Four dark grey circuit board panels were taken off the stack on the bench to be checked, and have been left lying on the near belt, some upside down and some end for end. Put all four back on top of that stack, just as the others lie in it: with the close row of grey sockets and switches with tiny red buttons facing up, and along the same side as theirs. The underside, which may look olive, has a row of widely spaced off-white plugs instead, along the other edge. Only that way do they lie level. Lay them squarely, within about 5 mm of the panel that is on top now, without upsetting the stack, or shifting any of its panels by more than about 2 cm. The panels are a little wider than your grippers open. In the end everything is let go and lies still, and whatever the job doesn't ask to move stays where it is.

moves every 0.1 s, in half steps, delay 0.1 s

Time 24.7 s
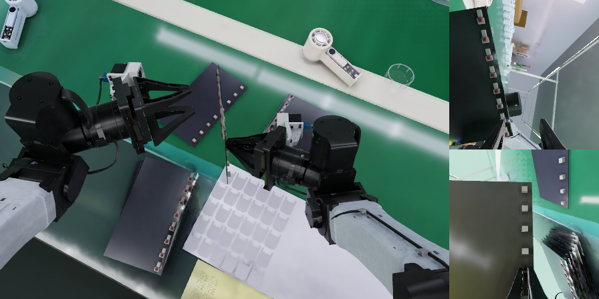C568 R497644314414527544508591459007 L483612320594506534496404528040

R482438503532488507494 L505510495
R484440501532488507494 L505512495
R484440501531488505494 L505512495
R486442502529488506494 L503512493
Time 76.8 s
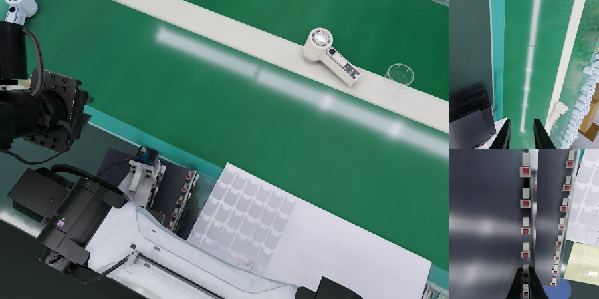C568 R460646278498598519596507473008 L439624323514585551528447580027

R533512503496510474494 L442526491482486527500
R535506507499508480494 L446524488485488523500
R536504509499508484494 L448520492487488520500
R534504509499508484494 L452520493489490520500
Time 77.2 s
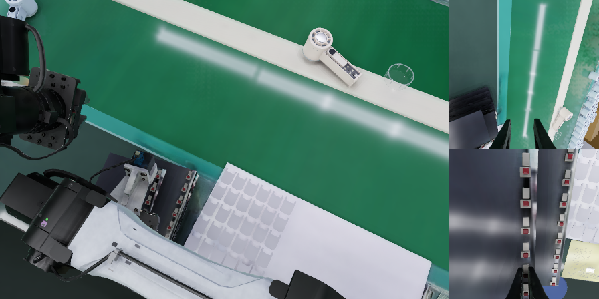C568 R460647277503598518596503472008 L438624322511587549528450582027

R534504509499508484494 L454520493489490520500
R530504509500506486494 L454520493489490518500
R522504509498504490494 L461516494490492516500
R513502506499502494494 L467510495494494513500
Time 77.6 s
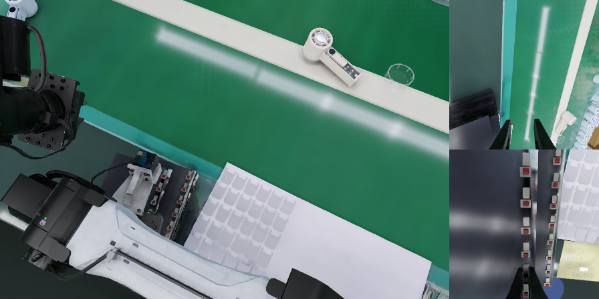C568 R463647277508598518596497471008 L435626322506589546528454584027

R507500505 L477504498498496511500
R503500506 L490500500499498506500
L496500501
hold
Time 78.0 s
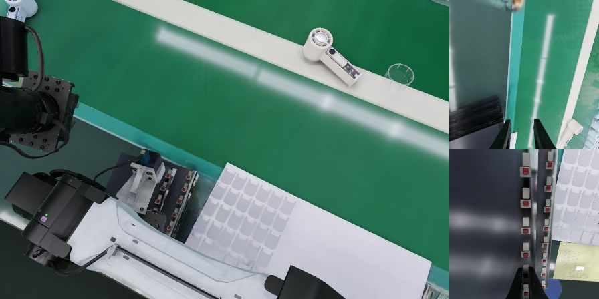C568 R464647277510598518595496470008 L432627322501589545529457585027

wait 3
R517502503
R533504507
R540504508
R537496506503498506494
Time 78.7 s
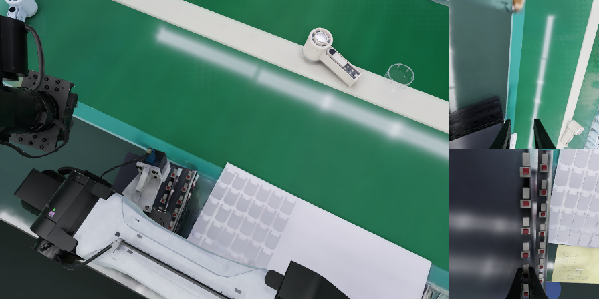C568 R468650278514598515594492468007 L432627322501589545529457585027

R525486506506496509494
R519486503506494511494
R509494503506494509494
R504500501503496508494
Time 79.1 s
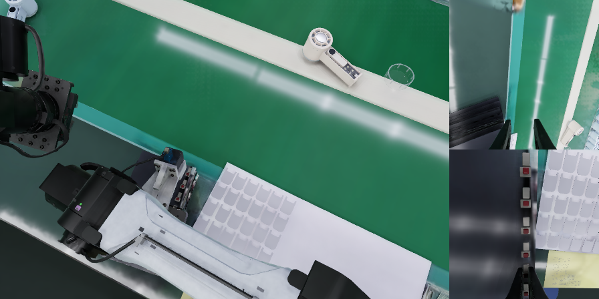C568 R472651279512598516595494468007 L432627322501589545529457585027

R500502500503496506494
R500504500503496506494
R500508498503496506494
R502506498503496506494
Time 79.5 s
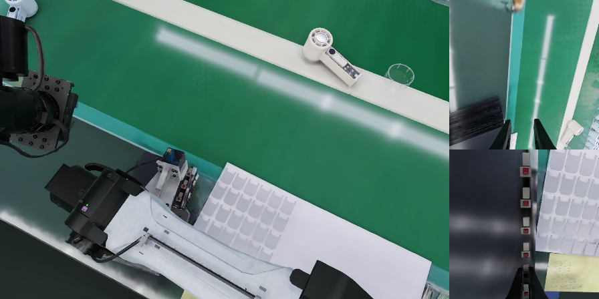C568 R472653280511598517595494468007 L432627322501589545529457585027

R500500498503496506494
R501496496
R501496494
R501496494
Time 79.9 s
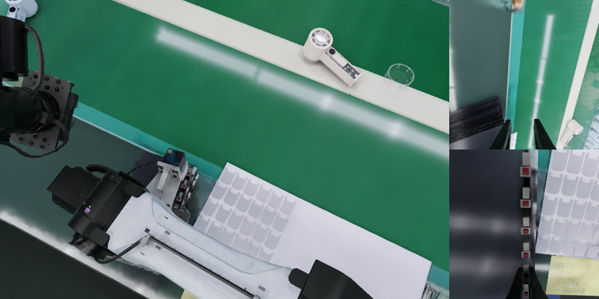C568 R472653280511598518595495468007 L432627322501589545529457585027

R501496494
R501494496
R501494496
R499494496
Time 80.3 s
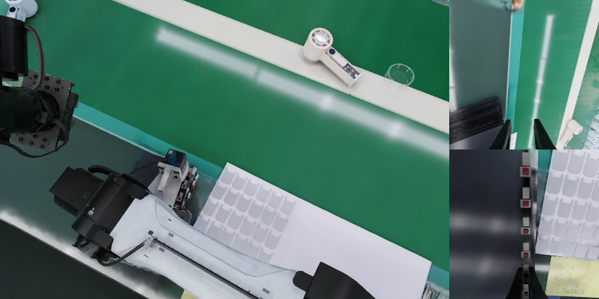C568 R472653280510598518595496470007 L432627322501589545529457585027

R499494496
R498496498
hold
hold
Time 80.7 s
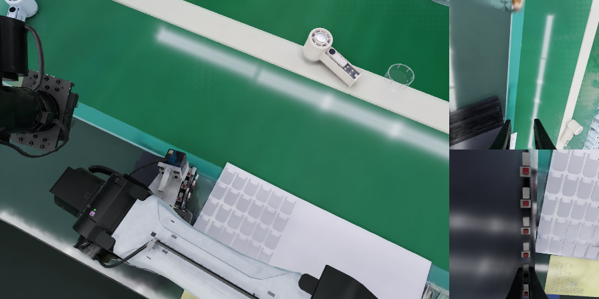C568 R472652279509598518595497470007 L432627322501589545529457585027

hold
R498498500500500500514
R498496500500500502508
R498468500500500502512
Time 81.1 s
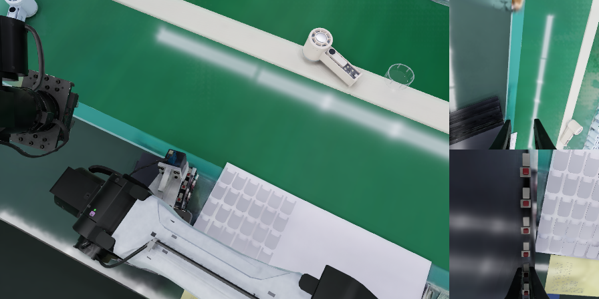C568 R472652279509598518595497470017 L432627322501589545529457585027

R498442500
R519432505502500502505
R544438509504500499500
R577458512506500497500
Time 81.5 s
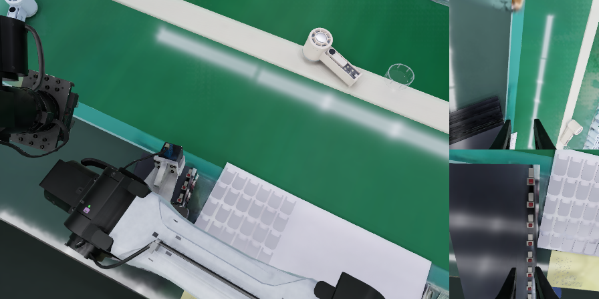C568 R472644280505598520595501470022 L432627322501589545529457585027

R592474518507500493500
R596488521507498491500
R591492528509496493500
R590494530511496494500
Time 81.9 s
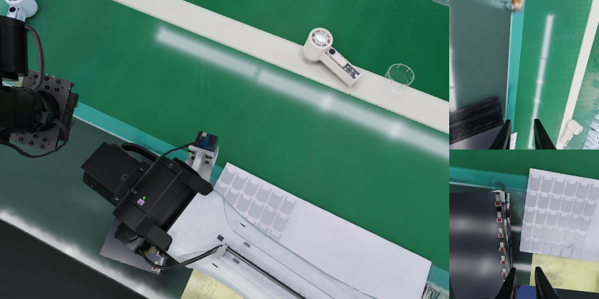C568 R488639282506597522595501468022 L432627322501589545529457585027

R586496531514494496500
R582496534514494498500
R581498536514494498500
R579500538514494496500
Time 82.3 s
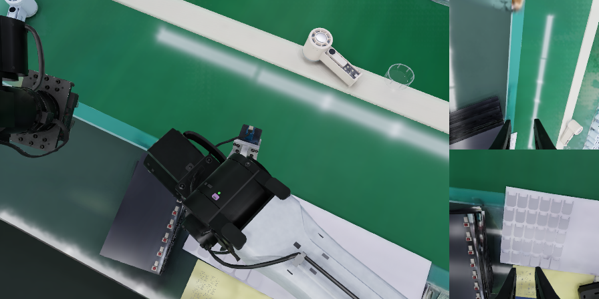C568 R503638286506596526595503468022 L432627322501589545529457585027

R579500536514492496505
R579502536514492496505
R579502536514492498500
R577502538514492498500
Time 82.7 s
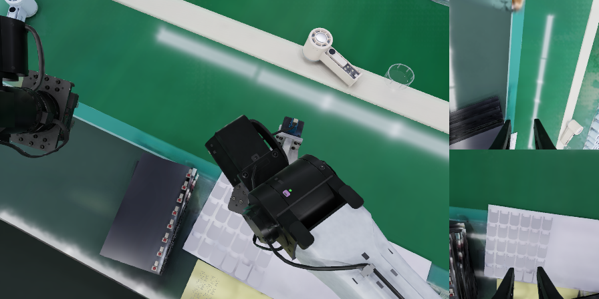C568 R517638290507595531594504467026 L432627322501589545529457585027

R575504537512490500500
R571504537512488500500
R571506537512488500500
R569504538512488502500
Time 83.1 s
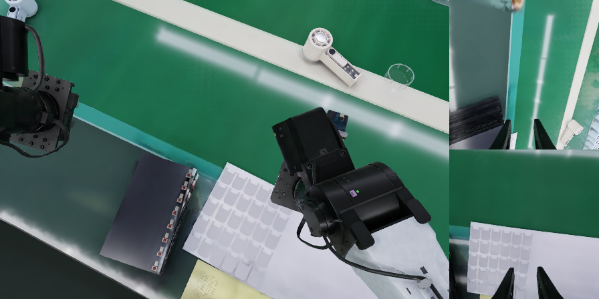C568 R532639293507593536594506467026 L432627322501589545529457585027

R562504537512488502500
R540502532511486502500
R529502530511486502500
R525500530511488502500
